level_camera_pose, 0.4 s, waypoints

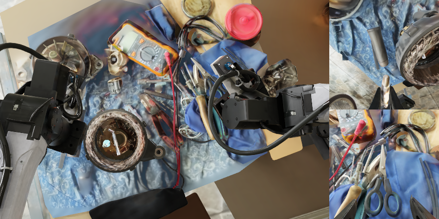R 133 976 212, -44 76 48, 75 1 66, 73. L -201 896 94, 2 100 -3, 95 -3 -32, 11. Camera 1036, 0 99 17, 100 0 0
R533744303456576548575501566073 L450724273502600497595497468011

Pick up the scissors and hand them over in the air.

R534746303459578548575499566073 L466716275501600501591500459005
